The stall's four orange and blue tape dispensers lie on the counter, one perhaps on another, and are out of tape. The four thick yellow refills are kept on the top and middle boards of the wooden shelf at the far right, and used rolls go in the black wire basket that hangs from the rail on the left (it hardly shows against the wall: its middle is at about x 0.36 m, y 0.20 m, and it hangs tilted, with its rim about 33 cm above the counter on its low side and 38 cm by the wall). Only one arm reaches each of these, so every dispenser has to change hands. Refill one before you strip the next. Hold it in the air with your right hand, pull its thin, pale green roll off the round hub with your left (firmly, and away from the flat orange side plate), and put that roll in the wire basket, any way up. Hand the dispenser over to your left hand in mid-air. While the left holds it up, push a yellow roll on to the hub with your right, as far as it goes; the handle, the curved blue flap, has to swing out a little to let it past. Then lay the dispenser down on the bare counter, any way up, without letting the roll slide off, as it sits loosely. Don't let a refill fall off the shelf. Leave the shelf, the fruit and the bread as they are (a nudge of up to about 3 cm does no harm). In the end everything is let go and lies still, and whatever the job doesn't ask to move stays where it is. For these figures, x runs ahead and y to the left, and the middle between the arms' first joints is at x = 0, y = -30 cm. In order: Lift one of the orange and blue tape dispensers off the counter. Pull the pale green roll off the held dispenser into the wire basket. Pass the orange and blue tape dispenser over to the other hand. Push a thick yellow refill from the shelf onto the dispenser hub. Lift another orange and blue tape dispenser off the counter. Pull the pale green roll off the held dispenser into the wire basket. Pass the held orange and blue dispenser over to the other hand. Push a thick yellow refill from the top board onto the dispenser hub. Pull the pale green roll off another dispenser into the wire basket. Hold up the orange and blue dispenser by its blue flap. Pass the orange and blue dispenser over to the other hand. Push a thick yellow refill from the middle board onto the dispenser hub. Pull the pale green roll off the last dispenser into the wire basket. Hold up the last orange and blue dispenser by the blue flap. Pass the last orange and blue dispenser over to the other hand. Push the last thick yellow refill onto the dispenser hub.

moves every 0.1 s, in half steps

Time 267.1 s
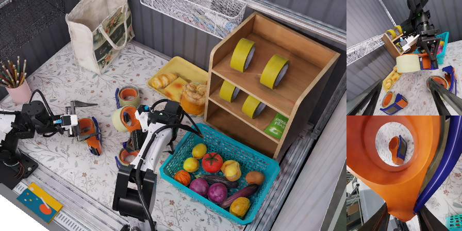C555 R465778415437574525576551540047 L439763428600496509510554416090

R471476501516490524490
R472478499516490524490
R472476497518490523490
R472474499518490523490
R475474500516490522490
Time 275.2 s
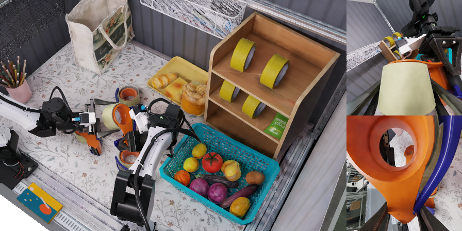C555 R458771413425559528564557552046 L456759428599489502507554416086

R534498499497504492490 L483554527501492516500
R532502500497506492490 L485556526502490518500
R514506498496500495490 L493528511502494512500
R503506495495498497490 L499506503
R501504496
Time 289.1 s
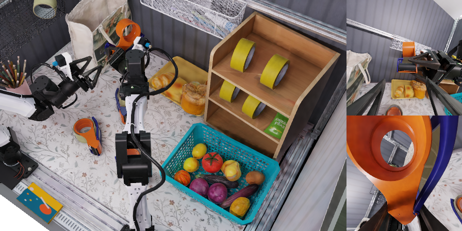C555 R446738491448513584549585517046 L436743476572467561557477421078

L517516494503506508500
L511508494502504506500
L505504496
hold
hold
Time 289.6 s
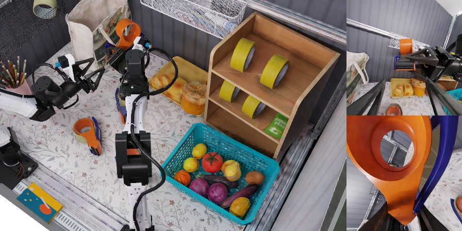C555 R446738491448513584549585517046 L437744475574468559555479419077

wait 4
L523500520498504501500
L543498534499506498500
L544496536499508498500
L535494535497506499500
L526484527499504496500
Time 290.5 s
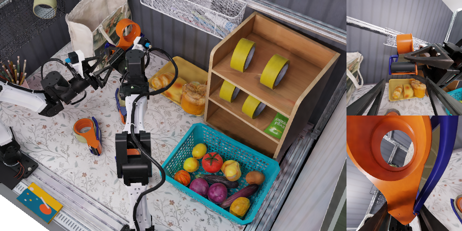C555 R446738491448513584549585517046 L445744479577469556553480417077

L526482527
L523496526
L518504523494500502500
L513504521494500502500
L511502522
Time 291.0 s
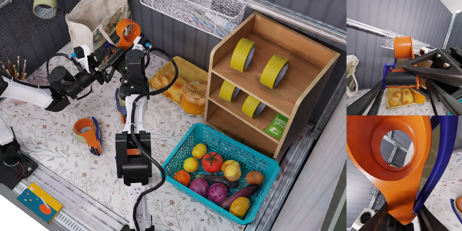C555 R447738491448513585550585517046 L450742483577468556552480417077

L511504522
L511504520
L504502513
L496500508497498499500
L494500506
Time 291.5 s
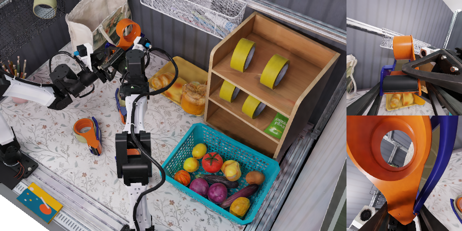C555 R447738491448513585550585517046 L452742484577469556552480417077

L493498504
L494500506
L494498506
L494498506
L494500506
L493498504
L493500504
L495500504
L495500504
L495498504
L496500501
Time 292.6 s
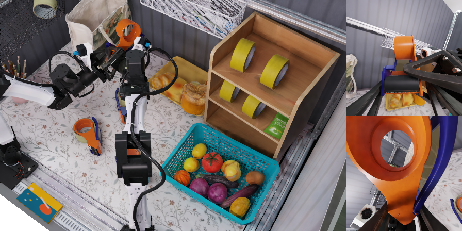C555 R447738491448513584550585517046 L452742484577469556552479417077

hold
hold
hold
L499500498500500500460
L499500498500500500460
L502498493500502500460
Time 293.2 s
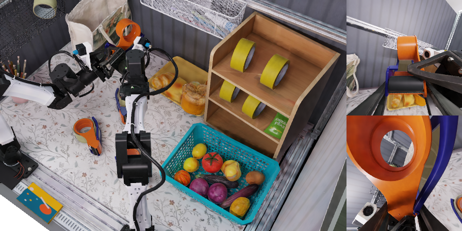C555 R447738491448513584549585517046 L451742486576469558554479418061

L501498496500502500460
L501498496500502500460
L501498496
hold
hold
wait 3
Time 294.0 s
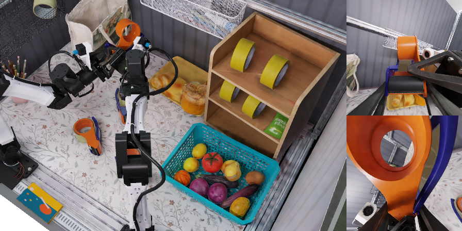C555 R446738491448513584549585517046 L451742486576469558554479418061

hold
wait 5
R500500500500500500518
R500500500500500500518
R500500500500500500516
L499496503
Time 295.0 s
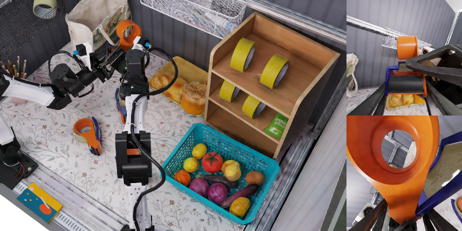C555 R446738491448513584549585518062 L451742485577470556552479417061

L497496503
L499496503
R515500480 L499496503
R530498463 L499496503
R549500444501506496500 L499496503
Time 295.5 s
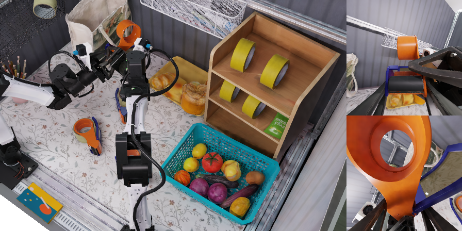C555 R448739489448514585550585517062 L451742485577470556552479417061

R567498434503512489500 L497496505
R568496433506512485500 L497496505
R571506441506516479500 L497496505
R575520448504520475500 L497496503
R573530455502522474500 L497496503
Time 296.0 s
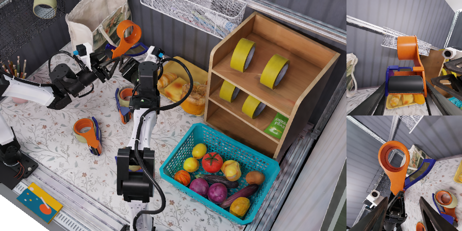C555 R462737477458514590560579516062 L451742484577470556552479417061

R580532457501526472500 L499496503
R582530456501528470500 L497496503
R573528461499526473500 L499496503
R575528460497528472500 L501504491506492504490
R578534462496530470500 L504512480512488511490
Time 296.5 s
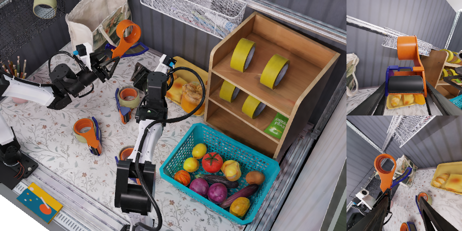C555 R477738470475516596574567508062 L451742484576470557554479418061

R568540465494526475500 L505514477515488512490
R574542463491528473500 L507526470520484521490
R577542460491530472500 L505536469521480527490
R566540463490526476500 L504536473519482525490
R570540462487528475500 L505540471520480529490
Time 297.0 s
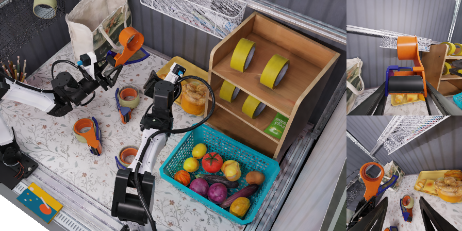C555 R492741465494518598585553495062 L453745478575471560561494421061

R575542460486530471500 L503542472521476533490
R566546463484526476500 L504540475518480530490
R570550458482528477500 L506546473520480534490
R574550457481530475500 L506550475522478535490
R565550460482526478500 L505552477519480532490
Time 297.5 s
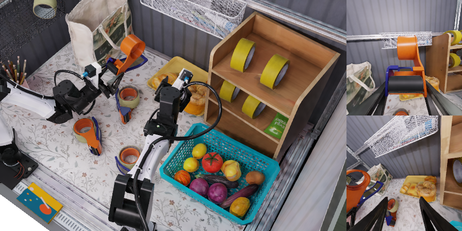C555 R505743459514520597590537479062 L454748472572474565569512429061

R570550458480528477500 L508556474518482536490
R573550455479528475500 L506556475519480538490
R566546457480526479500 L507548477518482534490
R571548453480526477500 L508552474518482536490
R575546454479526475500 L508554474519482540490
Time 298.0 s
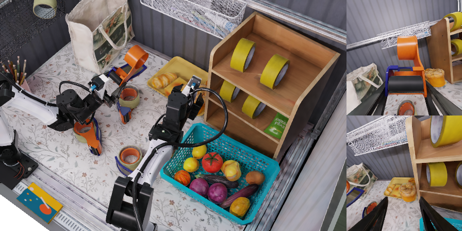C555 R519746453532523592591521463062 L455753466569478569572530438061

R572546455480524477500 L506550475518484536490
R575542460480524477500 L508550474519484538490
R579538464482524477500 L508550474519484538490
R575538467482522478500 L508548474518484536490
R571548493484518484500 L511548469519484540490
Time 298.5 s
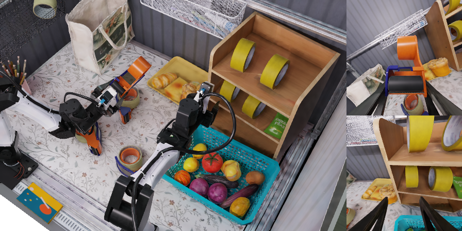C555 R535748446549523584586503450062 L456759461567483573570550448061

R564558521484512490500 L512548467523482543490
R544556525487506498500 L513546462524482547490
R526534515492504501500 L515544461527480550490
R513504500 L513542462527480550490
R508496499 L513544464526480553490
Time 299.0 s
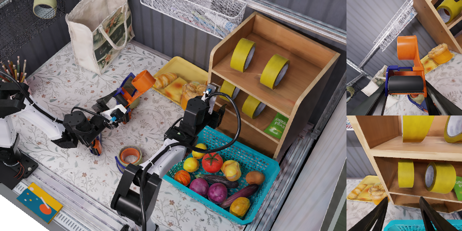C555 R541755449551527581585497447062 L457765453563488577558572463061

R506500500 L511546465526482553490
R506504498 L512546467523484551490
R506504498 L511544477519488544490
R506506498 L510542480518488541490
R504506499 L509542482515490539490
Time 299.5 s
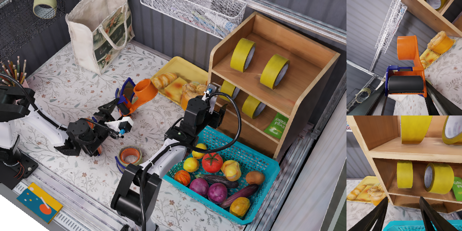C555 R541755448552527581585497447062 L458768448559492581546585475061

R502506499 L511540482514492537490
R501504502 L510540480514494535490
R501504502 L510536486510496530490
R501504502 L512538485510498530490
R501504502 L514538485511498532490
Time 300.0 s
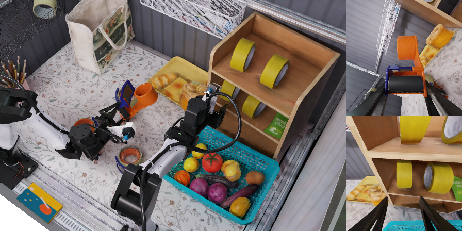C555 R542755448552527581584497446062 L458770446556494583536592482061

L515540480511498534490
L513540483510498530490
L511538488508500525490
L508534493505500522490
L509530495504500518490
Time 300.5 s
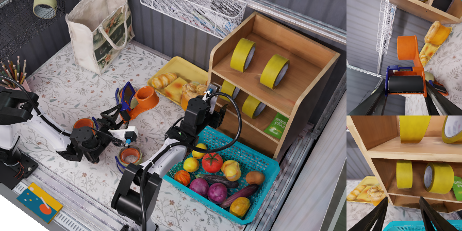C555 R542755448552527581584497446062 L458772444555495583530594486061

L511530494503502516490
L511526494503502516490
L509524495502502514490
L507518496503502509490
L503510497
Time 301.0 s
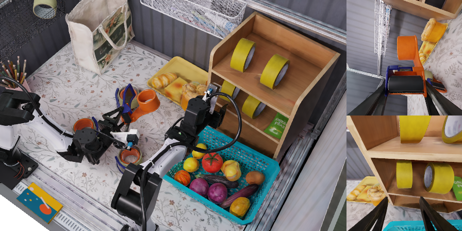C555 R542755448552527581584497446062 L459775444555498583523596487061

L501504497
hold
L499496498
L500496500
L500496500
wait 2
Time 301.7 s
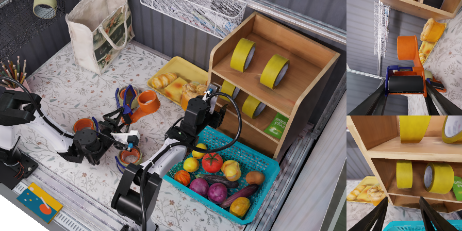C555 R542755448552527581584497446062 L459775444555498583522597488061

hold
hold
hold
hold
hold
R515504520500498500500
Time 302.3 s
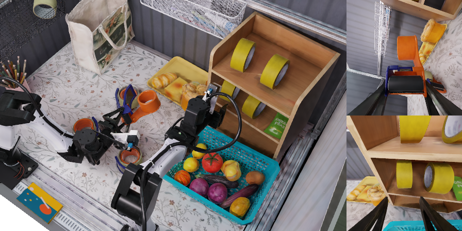C555 R542755449552527581584497446062 L459775444556497583524596487061

R526504535502496499500
R532506540
R525504538501494497500
R518494534505494496500
R513486532506494494500
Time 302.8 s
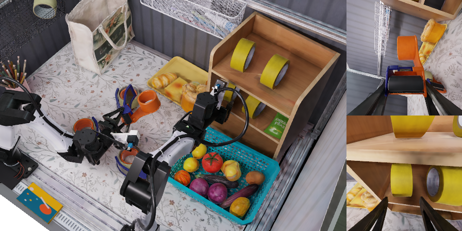C555 R548759455552529580584498446062 L459775444556497583524596487061

R508486525506494494500
R507490521504496494500
R508490518504496494500
R508490518504496494500
R508492516503496497500
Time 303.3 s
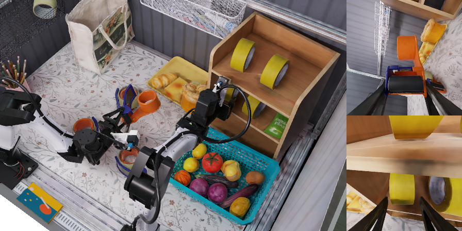C555 R550759459552528581585498447062 L459775444556497583524596487061

R499494511
R492496507501496497500
R491496503
R491496503
R492496503
R492496503
R492496503
R494496502
R496496499
R496496499
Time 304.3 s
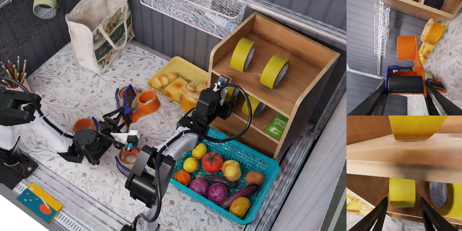C555 R550759460551527581585498447062 L459775444556497583523596487061

R496498499
hold
hold
R497502499
R497502499
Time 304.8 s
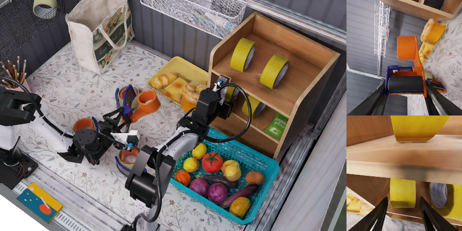C555 R550758460551527582585497448062 L459775444556497583523596487061

hold
hold
R497500499500500500460
R497498499500500500460
R499498498500500500460
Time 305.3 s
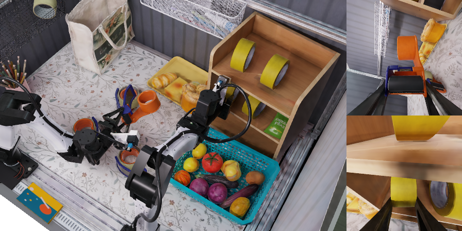C555 R550759460551527582585497448042 L459775444556497583523596487061

R499498498500502500460
R499498498498502501460
R499498498500502500460
R497498499500500500460
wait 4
R500498500500500500514
R500500500500500500509
R502500499500500500508
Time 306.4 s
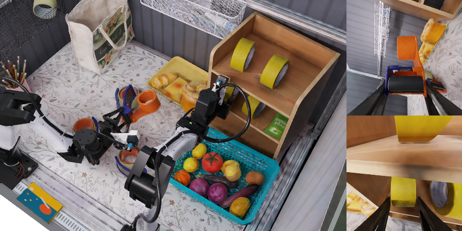C555 R549758460551526582585497448051 L459775444556497583523596487061

hold
R504504499
R502504499
R502504499
R499492496
R495480491
R499482492
R504484492500502500500
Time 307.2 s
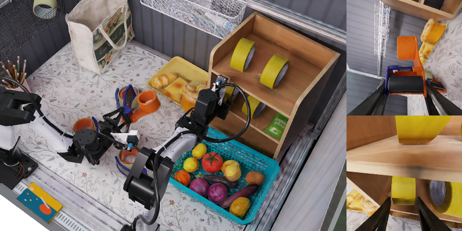C555 R549757459551527582585497448051 L459775444556497583523596487061

R507488496
R506492500
R506490500
R504488501
R504488501
R504488501
R504488501
